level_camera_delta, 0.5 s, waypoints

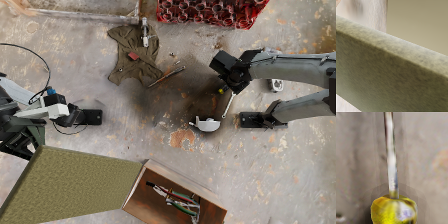R 277 698 250, 27 94 21, 66 -2 -75, 65. L -269 339 -43, 68 6 -73, 4 -100 -4, 0. Camera 715, -2 99 16, 100 2 0

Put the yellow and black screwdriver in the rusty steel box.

R499500501501500500457 L500501500500500500500
